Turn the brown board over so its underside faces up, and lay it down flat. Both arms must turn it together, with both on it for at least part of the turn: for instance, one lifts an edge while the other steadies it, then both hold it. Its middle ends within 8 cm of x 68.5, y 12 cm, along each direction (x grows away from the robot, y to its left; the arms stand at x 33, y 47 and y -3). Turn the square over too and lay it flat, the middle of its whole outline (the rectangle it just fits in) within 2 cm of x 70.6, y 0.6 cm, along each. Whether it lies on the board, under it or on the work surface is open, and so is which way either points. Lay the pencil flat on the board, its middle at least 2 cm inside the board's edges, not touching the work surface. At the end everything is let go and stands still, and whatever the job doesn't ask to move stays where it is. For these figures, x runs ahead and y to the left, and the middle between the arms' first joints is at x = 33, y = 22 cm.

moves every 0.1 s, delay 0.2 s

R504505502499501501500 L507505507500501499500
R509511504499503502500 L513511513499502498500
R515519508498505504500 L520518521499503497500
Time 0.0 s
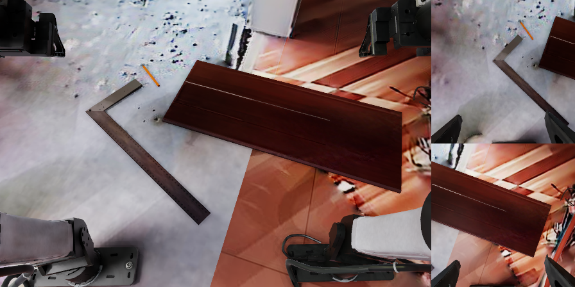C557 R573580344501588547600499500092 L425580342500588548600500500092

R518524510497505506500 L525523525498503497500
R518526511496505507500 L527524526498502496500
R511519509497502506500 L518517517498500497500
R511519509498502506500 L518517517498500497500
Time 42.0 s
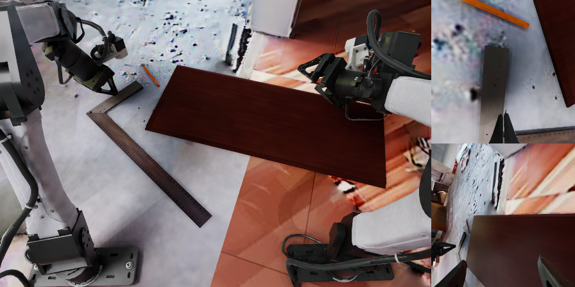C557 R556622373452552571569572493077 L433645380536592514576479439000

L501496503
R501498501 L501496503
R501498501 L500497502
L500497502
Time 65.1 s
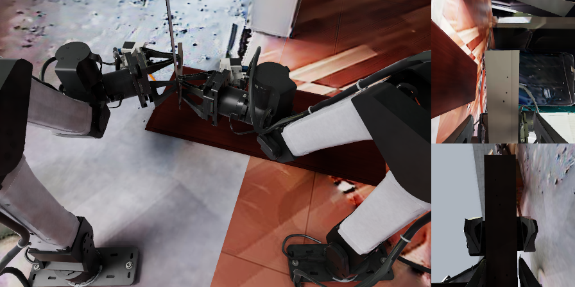C557 R482607352409502541500600495033 L480607361593501536500400501065

R517503499501499493490 L473502486502501505500
R526495500505498492490 L486501492506501508500
R532493499507496489490 L493506500504501512500
R538494499508496487490 L492502509508499515500
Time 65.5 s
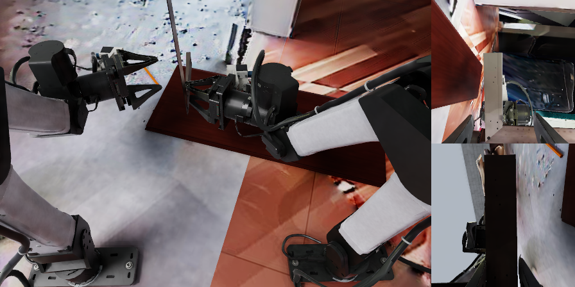C557 R487613353410513542509599488033 L470610359592508538503401514065

R539493498510495487490 L491497516514498518495
R538492497510493486490 L491499519514497519495
R537491498511492486490 L491503520512496520500
R536486501513491486490 L491507521509496520500
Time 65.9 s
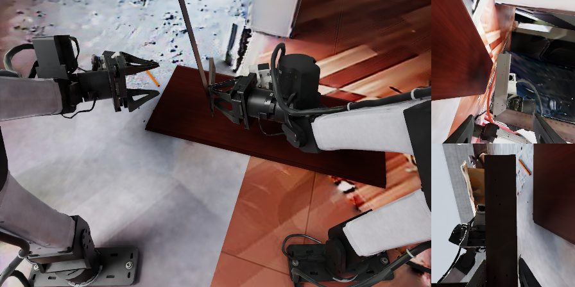C557 R502619354415531543526595483033 L469613361590522537515403521061

R535480504516490487490 L492512521506496521500
R534479505516490487490 L492516522503496520500
R535481505516490487490 L494519521501496520495
R535483505515490487490 L494519520499496520495
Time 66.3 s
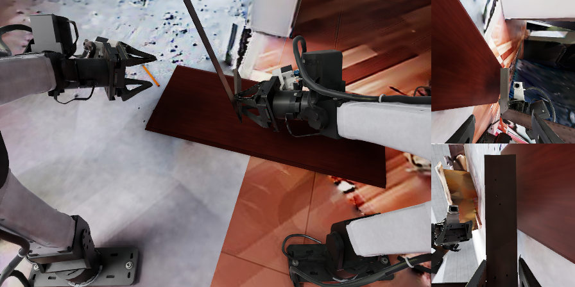C557 R516624354422547541543588481033 L466614367583537542532407519061

R535483506515490487490 L494519518498496520500
R535485507514489486490 L493519519498496520500
R537489508512490486490 L493519519498496520500
R538494509511491485490 L493520518497496520500
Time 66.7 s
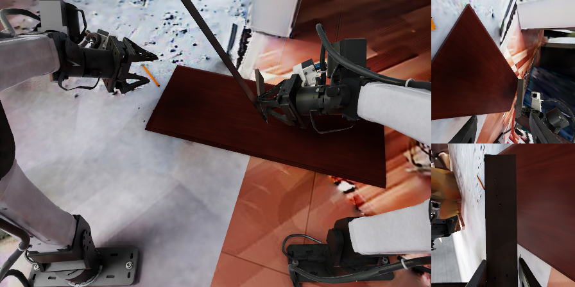C557 R529625355429559540558580485033 L464617373573553543546415525057

R539497509510492485490 L492520518496496520494
R540498508509493485490 L492520518496496520494
R540498508507493485490 L491519518496496519500
R541499508506493485490 L491520517496496520500
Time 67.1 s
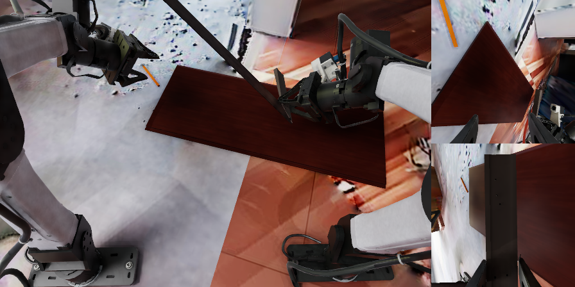C557 R543628357440569539572569490033 L462621379561567543559426531051

R541499508506494485490 L491520517496496520500
R541500507506494485490 L491519516495496520500
R541501506504495485490 L491519516495496520495
R541501506503495485490 L490519517495496520495
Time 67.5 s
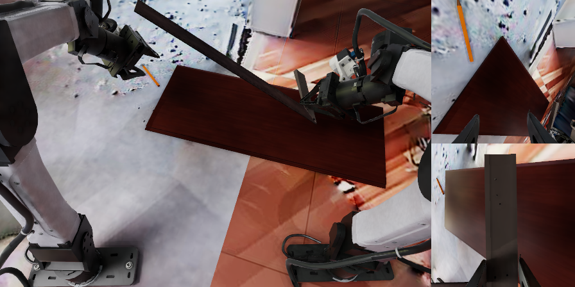C557 R558631359453579540584554493033 L460624385547578541569438538051

R541502506503496486490 L490520516495496520500
R541502505503496486490 L489520516495496520500
R542503505502496486490 L489519515495495520500
R542502506502496486490 L489519515495495520500
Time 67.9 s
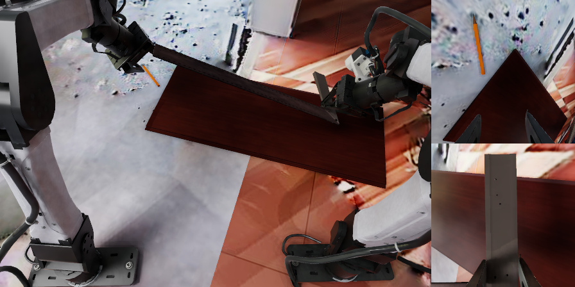C557 R572635360467586540593537495033 L459628390532587538577453543047

R543502507502496486490 L489518515494495520494
R544502507503497485490 L489519516494494520494
R544502507503497485490 L488519516495494520500
R543506506502497485490 L488519516494494522500
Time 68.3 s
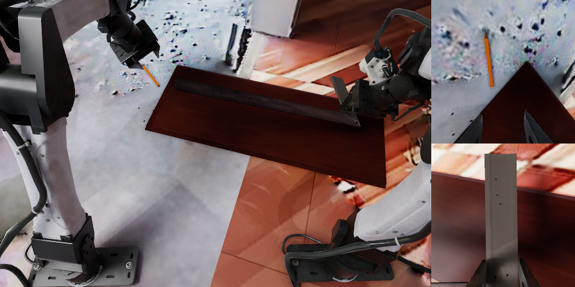C557 R586638361482590539598521497033 L457631396515593533582469548042

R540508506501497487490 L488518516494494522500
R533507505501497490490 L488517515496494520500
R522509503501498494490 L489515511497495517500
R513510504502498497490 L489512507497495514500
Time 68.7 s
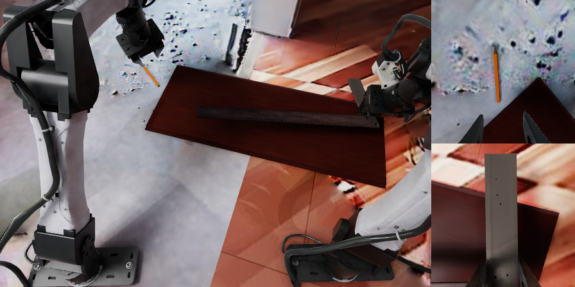C557 R598643363497592539600504498033 L455635401497596528584487553042

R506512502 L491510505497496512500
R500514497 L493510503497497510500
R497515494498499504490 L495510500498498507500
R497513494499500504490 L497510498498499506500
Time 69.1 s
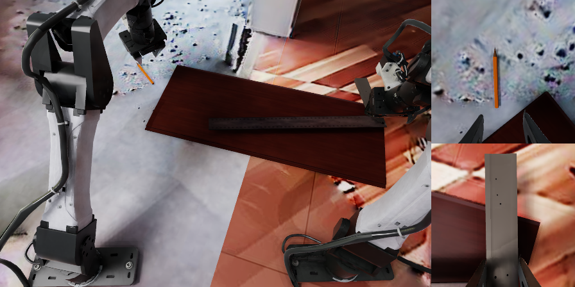C557 R603646365502591542600498500033 L453637404487596526583496556042

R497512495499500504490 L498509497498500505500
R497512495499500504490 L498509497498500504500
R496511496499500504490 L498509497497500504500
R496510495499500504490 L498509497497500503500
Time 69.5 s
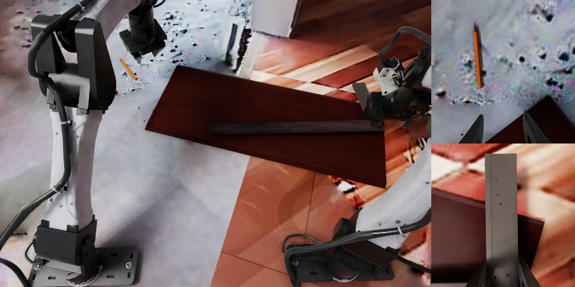C557 R603649365503591542600497500033 L453637404485595526583498556042

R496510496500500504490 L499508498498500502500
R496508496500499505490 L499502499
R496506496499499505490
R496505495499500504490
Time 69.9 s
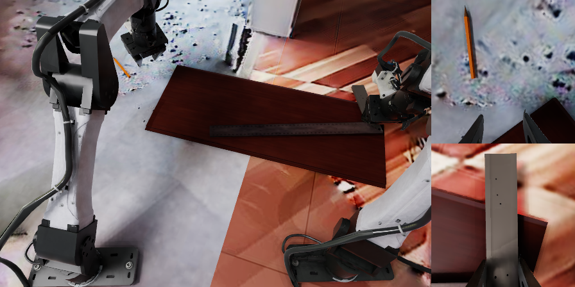C557 R603651365503591542600497500033 L452639404483596524583501556042

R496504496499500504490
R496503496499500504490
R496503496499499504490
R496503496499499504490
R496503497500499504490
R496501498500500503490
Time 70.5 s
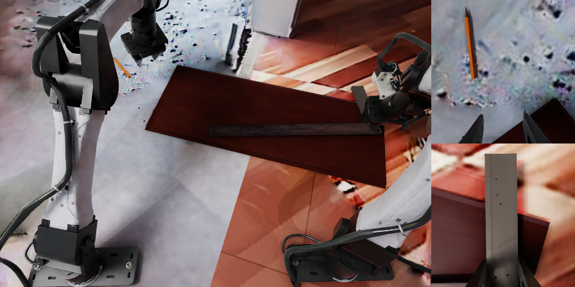C557 R603652365502591541600498499033 L452639404482596524583501556042

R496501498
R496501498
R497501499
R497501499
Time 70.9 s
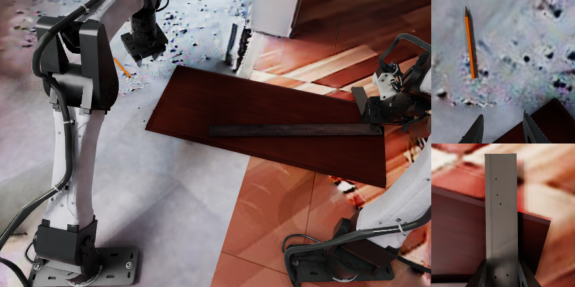C557 R603652364501591542600499499033 L452639404482596523583501556042

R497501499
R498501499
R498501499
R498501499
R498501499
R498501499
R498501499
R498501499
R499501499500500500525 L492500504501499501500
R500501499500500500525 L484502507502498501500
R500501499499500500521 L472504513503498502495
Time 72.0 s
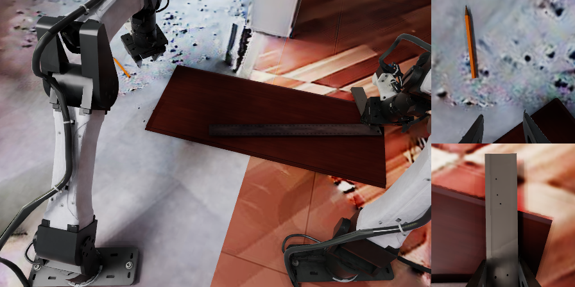C557 R603652364500591542600500499035 L452640404482596523583502556042

R502501500 L460507515503497503495
R503501500 L456507515503497504500
R504501501 L455514514501497504500
R503501500 L457519514501498504500
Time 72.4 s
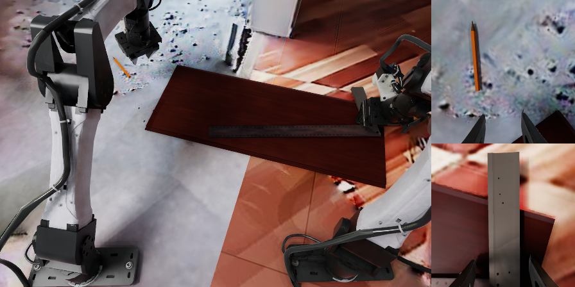C557 R602652364498591542600502500056 L444640408481594528581499559038

R503501500 L468519511500499504500
R503500500 L475525505497500504495
R503500501 L482530502495501503495
R503496501 L487529501495501503500
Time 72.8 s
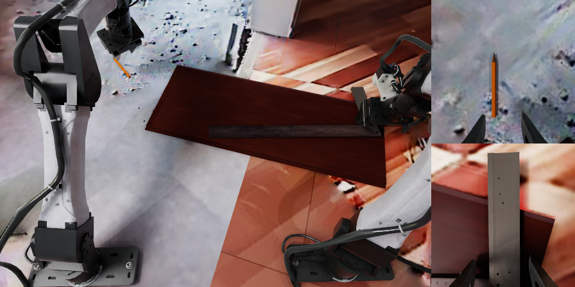C557 R602652364498591542600502500056 L434640412479592532579497561035

R503491500 L488527499494500502500
R502480498 L490523498495500502500
R503470497 L491520499496500502500
R502458493504500498507 L492518499496500502500
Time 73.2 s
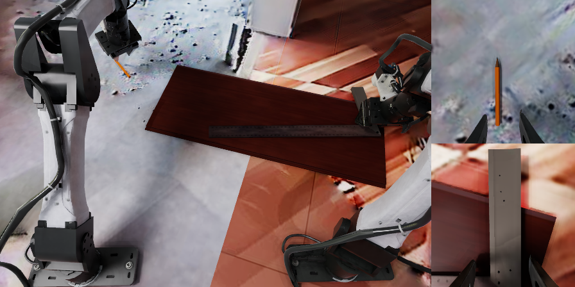C557 R601652363498592539600503500056 L433642412479593531580498561033

R502448491506500496507 L492518499496500502500
R504448497508500495500 L493516500497499502500
R506451498509500495508 L495508501
R506457497508500495508 L498500502
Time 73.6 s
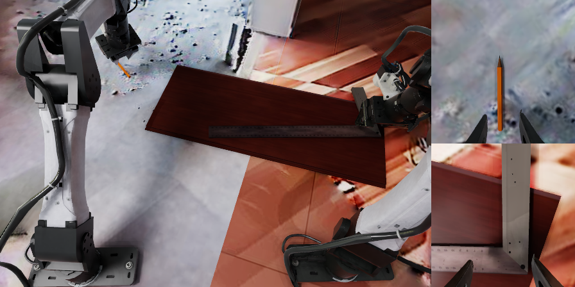C557 R598643357496594535600505499063 L431647412478594528580501561033

R505461495507500496500 L499495503
R506462498507499496500 L500495502
R507465500507499496500 L500495502
R507471503508499496500 L500496502
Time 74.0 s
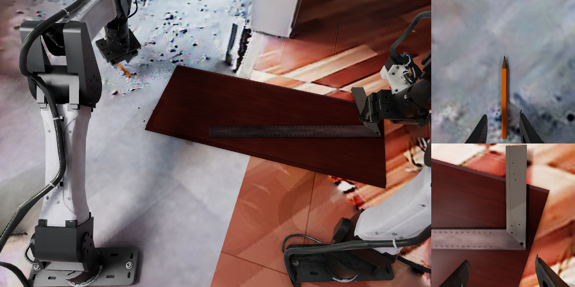C557 R597636353496594535600504499070 L431648412477594527579502561033

R506473503508499496500 L500495502
R506474502507499496500 L500496502
R505473501507499497500 L500497501
R506472502507500496500 L500498500
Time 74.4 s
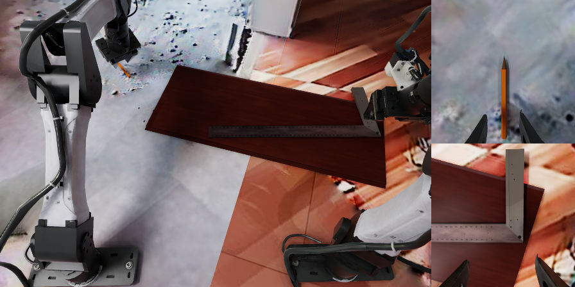C557 R597633352497594535600504499070 L431648412477593527579502561033

R506472502508500496500
R506473503508500496500 L500498500
R506477504507500497500
R506479505507499497500
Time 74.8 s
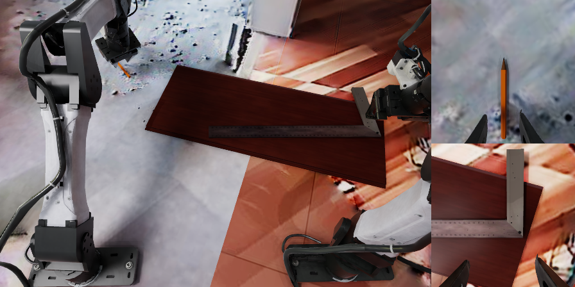C557 R597630350497593536600503499070 L431648412477593527579502561033

R506481505507499497500
R506481505507499497500
R506481505507500497500
R505482505507500497500
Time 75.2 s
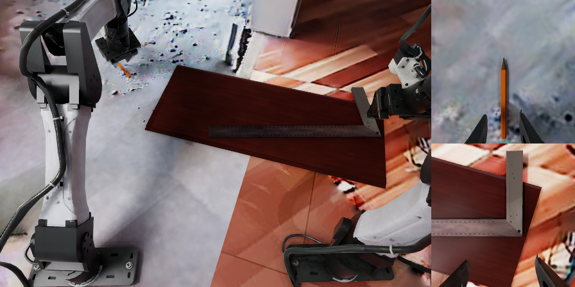C557 R597629350497593536600503499070 L431648412477593527579502561033

R504484505506499498500
R502490504504499499500
R501496503
hold
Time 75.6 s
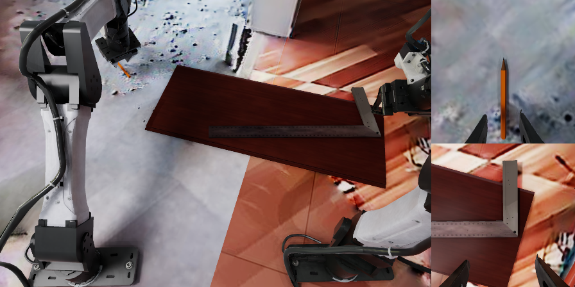C557 R599625351500591541600501499070 L431648412477593528579502561033

hold
hold
hold
L500502500
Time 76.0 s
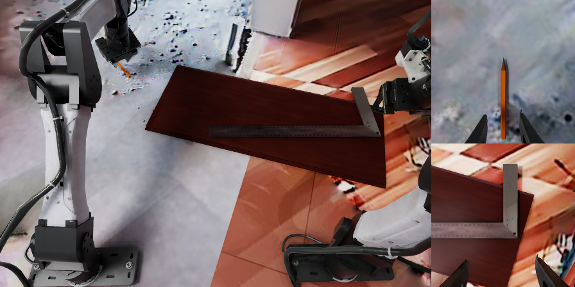C557 R598625352499591541600501500070 L431648412477593528579502561033

L500505501
L499510500
L499514499
L499516498
L499513498
